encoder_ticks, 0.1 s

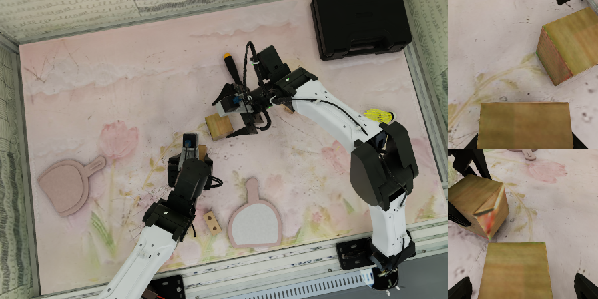R joints 23 134 103 -37 -58 -67, 407 24 60, -16 85 -50, 98 20 1, 91. L joints -37 87 41 -3 -15 -17, 325 117 52, 64 -18 -75, -26 -97 1, 59. Camera 216 59 832, 14 -3 -99, -19 -98 0
2314,3574,3216,1632,1393,1284,91,1626,3037,2510,2016,1880,1860,59

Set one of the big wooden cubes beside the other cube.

2325,3581,3185,1679,1399,1312,91,1630,3052,2492,2025,1889,1864,18
